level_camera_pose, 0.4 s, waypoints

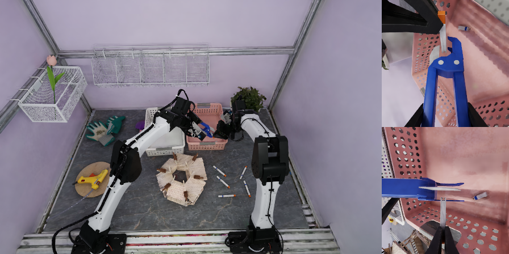R 118 775 594, -59 78 22, 79 61 -7, 6. L 35 752 646, 57 70 43, -59 72 -37, 48. Camera 874, 0 77 64, 100 0 0
R529694399441578522579561493006 L509688412557570543441572463048

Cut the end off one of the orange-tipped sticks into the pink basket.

R530687392445580525582557500000 L506687415552569550440572464046
